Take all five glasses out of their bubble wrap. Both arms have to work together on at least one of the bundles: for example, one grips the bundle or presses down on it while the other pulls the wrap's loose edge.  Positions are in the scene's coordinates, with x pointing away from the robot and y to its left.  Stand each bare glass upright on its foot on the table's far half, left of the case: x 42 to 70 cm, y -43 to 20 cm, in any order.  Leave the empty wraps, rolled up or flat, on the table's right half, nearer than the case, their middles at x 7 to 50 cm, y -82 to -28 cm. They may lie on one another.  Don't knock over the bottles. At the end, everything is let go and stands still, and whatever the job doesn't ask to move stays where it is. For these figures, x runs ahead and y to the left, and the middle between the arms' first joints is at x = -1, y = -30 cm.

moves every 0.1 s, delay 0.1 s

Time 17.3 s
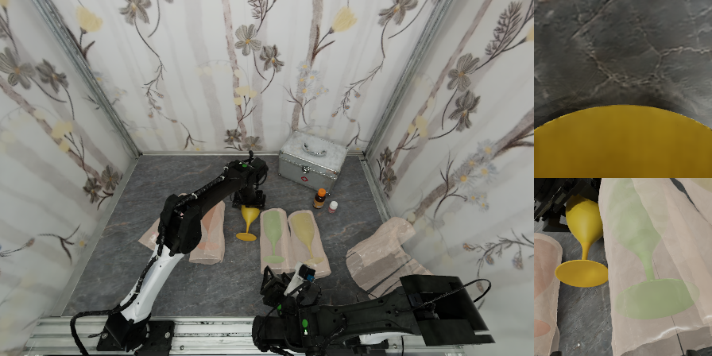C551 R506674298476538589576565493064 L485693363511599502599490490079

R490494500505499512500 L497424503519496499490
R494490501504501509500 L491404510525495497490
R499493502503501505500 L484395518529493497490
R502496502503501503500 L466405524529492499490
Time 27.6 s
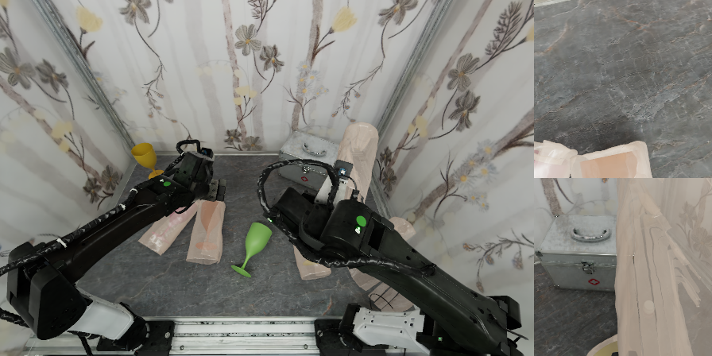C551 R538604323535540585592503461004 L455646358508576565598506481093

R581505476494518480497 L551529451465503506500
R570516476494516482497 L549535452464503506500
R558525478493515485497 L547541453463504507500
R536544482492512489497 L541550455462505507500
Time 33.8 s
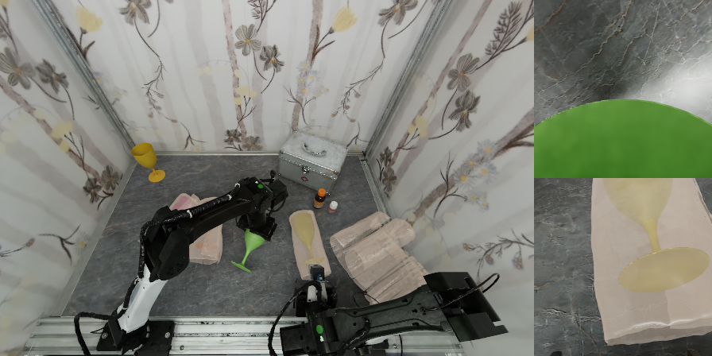C551 R531679294496557582600502504064 L491677331501600499591498459077

R498498501 L470436527521491499490
L461444536521491501490
L455446547522490501490
L452443553524490500490
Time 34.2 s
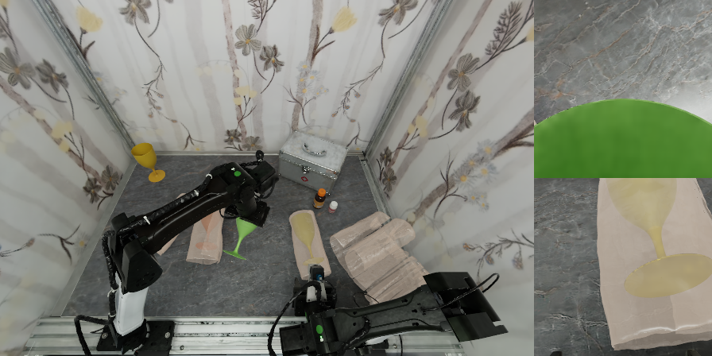C551 R531678294494555583600503505064 L484656336505598519594502465077

L454440553525492499490
L457438552526493499490
L467447546523495499490
L476456539520496499490
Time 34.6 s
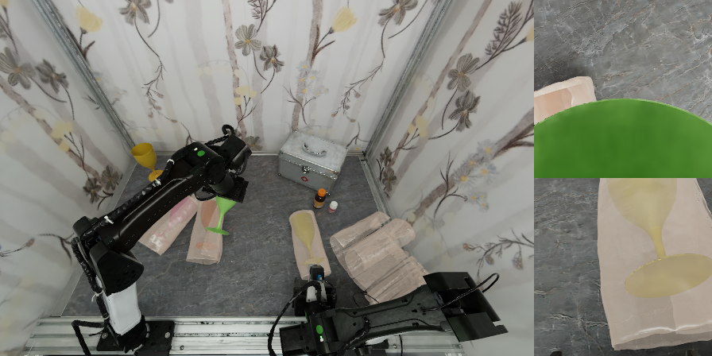C551 R530678294494555583600503505064 L469639350504592538597507475077

L488473527514498500490
L496483518510499500490
L501488514507499499490
L502488513507499499490
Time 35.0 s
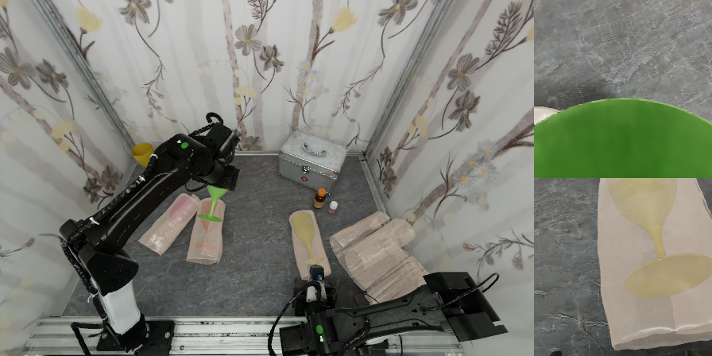C551 R530678294494555583600503505064 L464633355502589546597510477077

L502488513507499498490
L501490512506499499490
L501492511505499499490
L501494508504499499490
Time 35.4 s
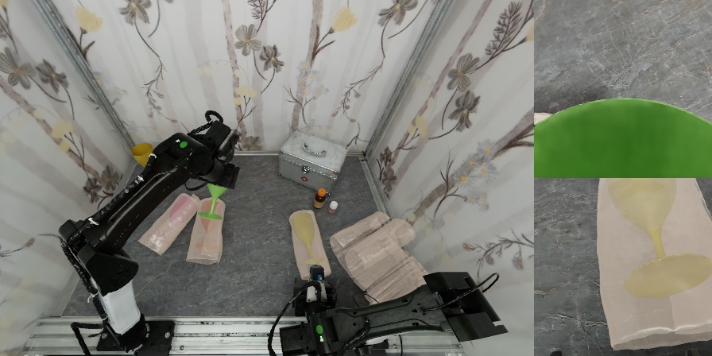C551 R531678294494555583600503505064 L464631357503587549597510477077

L500499506
L500503503
L500504501
L500505500
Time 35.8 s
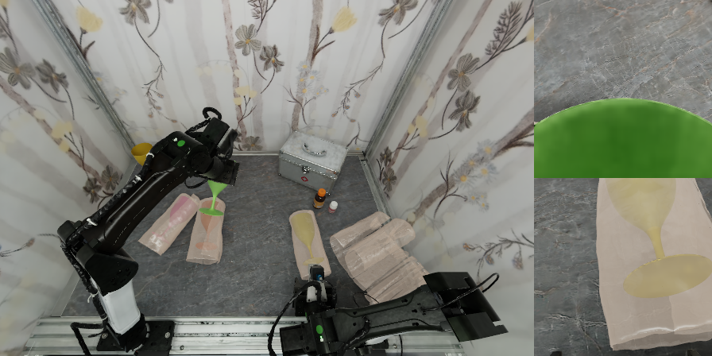C551 R531678294495555583600503505064 L464629359504585553597509478077

L500505499
L500505499
L500505499
L500505499
L500504499
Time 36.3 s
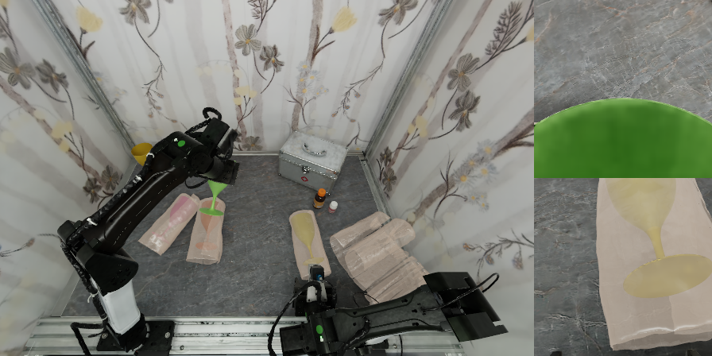C551 R531678294495555583600503505064 L464630359503585553597510478077

L500502499
L501501500
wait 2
R500508503 L493501508503499499490
R500515506 L485501516506498499490
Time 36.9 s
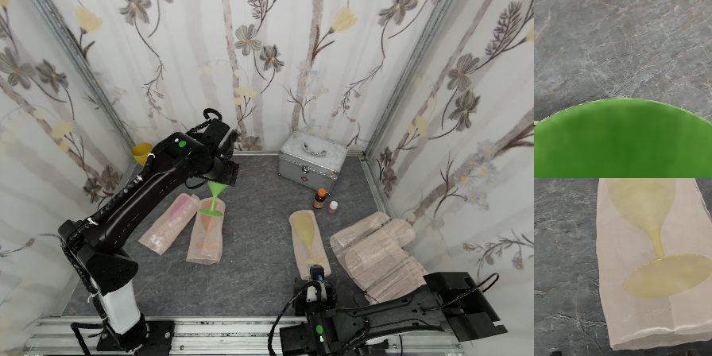C551 R531678294494555583600503505064 L464631359503585552597510478077

R499521511 L469501531513496497490
R496522514 L457492543521496495490
R491519515500499503500 L451481554529495493490
R486516516500498505500 L452473562534496491490
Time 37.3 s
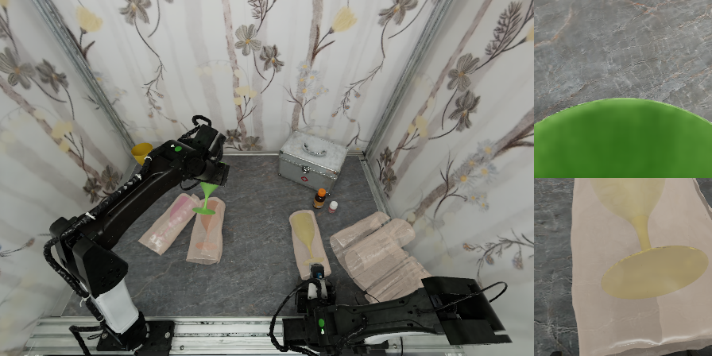C551 R534684297498555583600499503064 L455639365499584554598512483077

R483513517500497506500 L456472567537497491490
R482513518500496506500 L458473567537499492490
R481511517500496506500 L459472567537500492490
R480509517500496506500 L460469567538500492490
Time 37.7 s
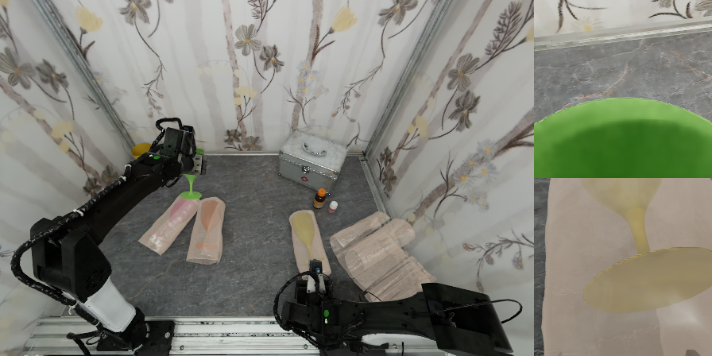C551 R535691302500556583600497501064 L432641384496567574599510496077

R479503513501496507500 L462475567537500493490
R480498508501496508500 L464489565533501494490
R479495504501496508460 L467507560528502495490
R482496503501498507460 L469516555525503496490
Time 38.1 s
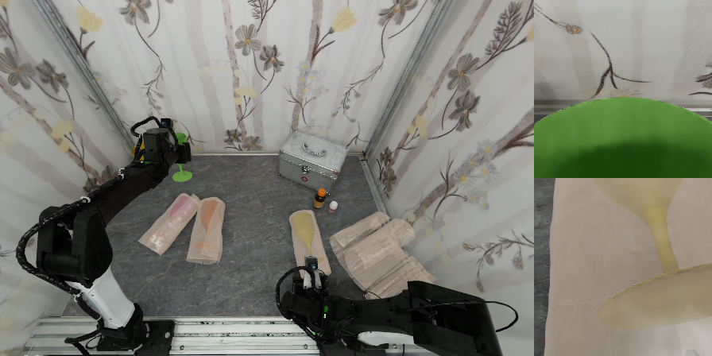C551 R533694305498556583600497504054 L414642403493544590600505505077

R483496502501499506460 L471520550523503496490
R482495502501500506476 L472523547522503497490
R480497500499499507486 L482520536519504498490
R477507494493497509500 L492513528518504499490
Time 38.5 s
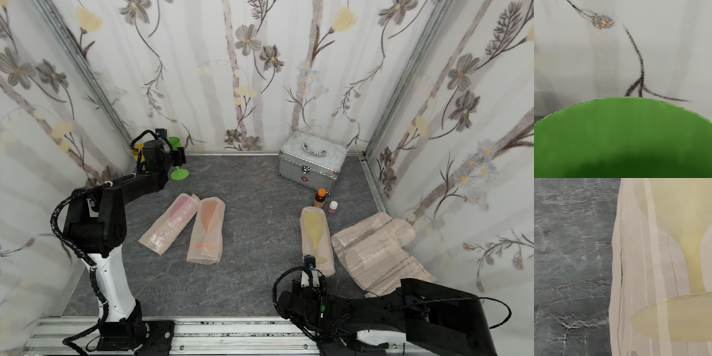C551 R532691307501550587600493502004 L401660416491534594600502509077

R477508493492497510500 L502499518517505499490
R475508493492498511500 L508491514516505500490
R466507493492497513498 L508494509512505500490
R458507494493497513498 L507498507508504500490
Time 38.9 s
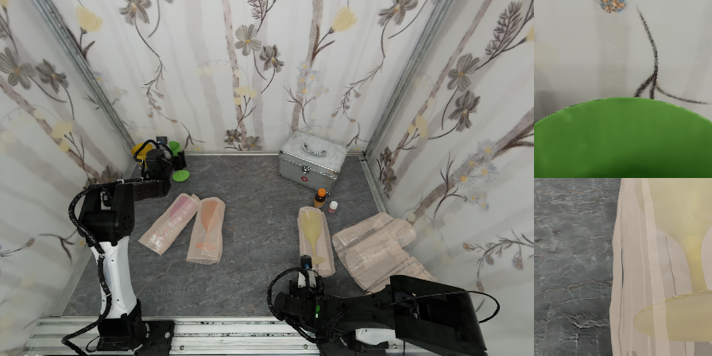C551 R530691307502549587600491503003 L399667420492526596600500509077

R440505494493496515498 L508498505506504500490
R426503494493496518498 L507498504505504500490
R416501493494496520498 L507498503504504499490
R414501493494496521498 L507498503503504499490
